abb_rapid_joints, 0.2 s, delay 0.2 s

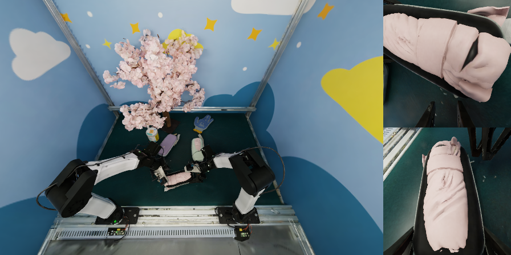R joints 31 103 40 -12 -52 -70, 200 -56 27, -21 77 -60, 97 24 -3, 80. L joints -32 91 46 -25 23 117, 226 82 45, 2 -50 -87, -45 77 -45, 26. Camera -52 -54 803, 63 -2 -78, -1 -100 2
T_ROB_R: MoveAbsJ [30.7,102.6,39.9,-11.7,-51.9,-69.7], vmax, fine, tool0;
T_ROB_R: g_MoveTo 80.5;
T_ROB_L: MoveAbsJ [-31.9,91.1,45.6,-25.2,23.4,117.3], vmax, fine, tool0;
T_ROB_L: g_MoveTo 26.2;

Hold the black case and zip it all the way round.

T_ROB_R: MoveAbsJ [31.2,102.7,39.7,-11.8,-48.5,-70.2], vmax, fine, tool0;
T_ROB_R: g_MoveTo 40.2;
T_ROB_L: MoveAbsJ [-32.6,93.9,46.8,-25.0,23.2,117.4], vmax, fine, tool0;
T_ROB_L: g_MoveTo 27.7;
